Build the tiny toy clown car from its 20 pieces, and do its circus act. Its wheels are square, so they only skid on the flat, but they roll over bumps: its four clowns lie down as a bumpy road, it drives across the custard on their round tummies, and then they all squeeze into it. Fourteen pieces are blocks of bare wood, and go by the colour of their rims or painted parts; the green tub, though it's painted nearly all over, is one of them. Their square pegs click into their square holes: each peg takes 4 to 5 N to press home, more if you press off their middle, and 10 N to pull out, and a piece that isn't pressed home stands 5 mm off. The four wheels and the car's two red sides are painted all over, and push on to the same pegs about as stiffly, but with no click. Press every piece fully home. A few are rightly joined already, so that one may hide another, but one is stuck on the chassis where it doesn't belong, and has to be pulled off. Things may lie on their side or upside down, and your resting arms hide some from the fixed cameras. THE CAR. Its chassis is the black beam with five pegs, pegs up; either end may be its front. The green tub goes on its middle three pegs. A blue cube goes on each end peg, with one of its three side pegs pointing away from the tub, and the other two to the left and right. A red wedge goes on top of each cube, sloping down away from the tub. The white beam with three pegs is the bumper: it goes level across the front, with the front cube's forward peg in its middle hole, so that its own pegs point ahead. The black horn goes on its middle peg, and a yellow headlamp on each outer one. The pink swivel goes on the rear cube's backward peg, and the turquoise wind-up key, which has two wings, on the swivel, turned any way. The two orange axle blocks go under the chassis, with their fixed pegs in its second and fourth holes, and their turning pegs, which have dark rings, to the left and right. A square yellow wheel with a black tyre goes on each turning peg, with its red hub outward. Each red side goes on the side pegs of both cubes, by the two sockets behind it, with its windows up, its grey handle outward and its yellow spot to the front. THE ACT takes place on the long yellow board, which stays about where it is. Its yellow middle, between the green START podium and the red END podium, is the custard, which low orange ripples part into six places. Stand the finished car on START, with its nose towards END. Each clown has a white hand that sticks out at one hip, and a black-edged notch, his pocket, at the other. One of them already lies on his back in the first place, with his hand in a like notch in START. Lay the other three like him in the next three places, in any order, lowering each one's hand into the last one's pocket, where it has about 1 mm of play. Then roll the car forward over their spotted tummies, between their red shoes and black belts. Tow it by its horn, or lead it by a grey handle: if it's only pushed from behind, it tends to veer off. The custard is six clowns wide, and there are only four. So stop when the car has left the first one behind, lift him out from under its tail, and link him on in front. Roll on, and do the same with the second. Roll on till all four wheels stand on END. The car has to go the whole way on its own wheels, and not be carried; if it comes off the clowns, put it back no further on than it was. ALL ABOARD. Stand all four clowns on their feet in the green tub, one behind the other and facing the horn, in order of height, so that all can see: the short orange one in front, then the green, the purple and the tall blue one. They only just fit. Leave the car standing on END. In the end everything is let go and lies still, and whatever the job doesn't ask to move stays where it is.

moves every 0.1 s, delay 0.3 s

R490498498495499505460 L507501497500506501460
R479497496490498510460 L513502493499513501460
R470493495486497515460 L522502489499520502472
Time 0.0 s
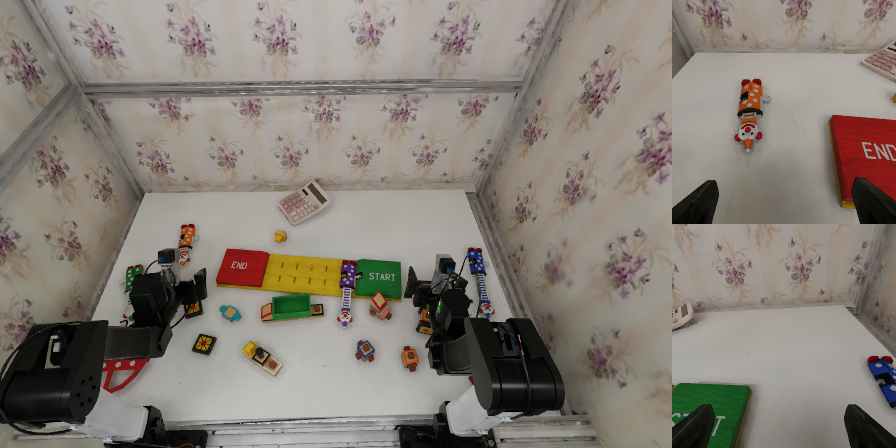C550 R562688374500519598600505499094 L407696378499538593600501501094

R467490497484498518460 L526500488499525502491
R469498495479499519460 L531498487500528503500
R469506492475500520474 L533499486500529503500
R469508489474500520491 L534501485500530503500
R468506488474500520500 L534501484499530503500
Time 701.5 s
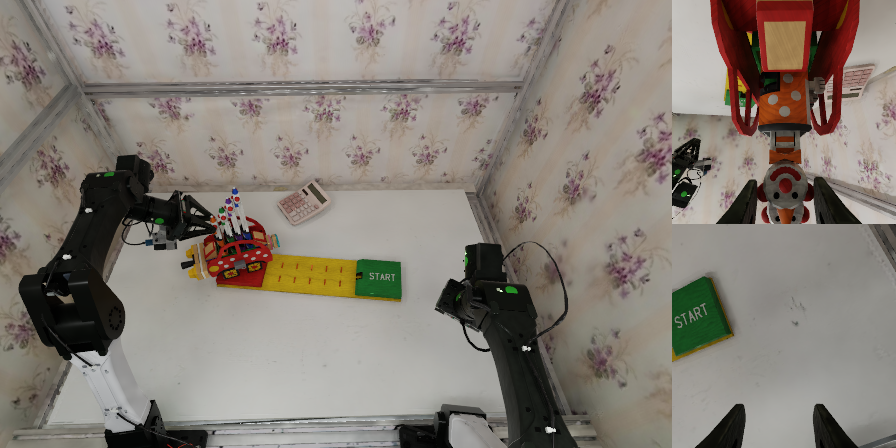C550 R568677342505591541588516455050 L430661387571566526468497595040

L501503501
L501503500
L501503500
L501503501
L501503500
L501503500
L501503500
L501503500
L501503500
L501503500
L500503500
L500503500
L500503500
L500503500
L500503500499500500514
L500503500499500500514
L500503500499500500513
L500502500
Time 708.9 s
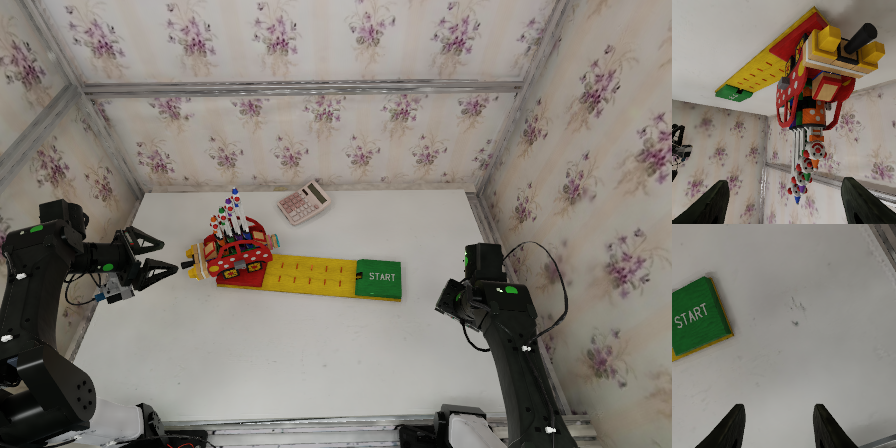C550 R568677342505591541588516455050 L414656359563564544441503581079

L501498499
L501498499
L501498499
L501498499
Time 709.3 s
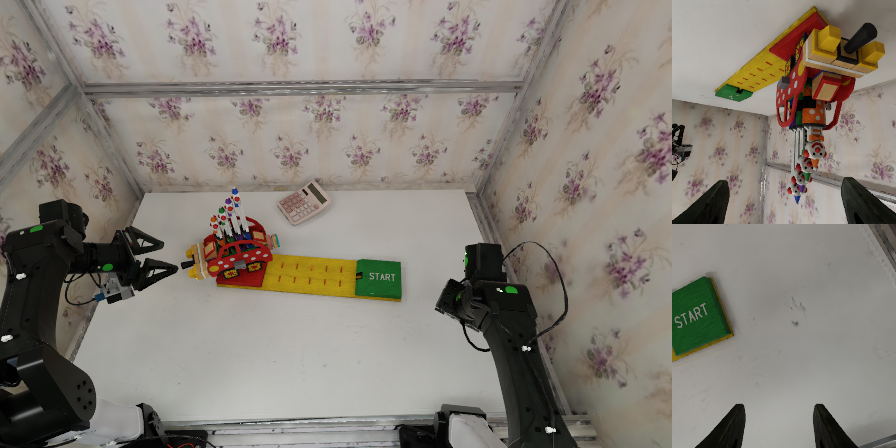C550 R568677342505591541588516455050 L414656359563564544441503581079

done
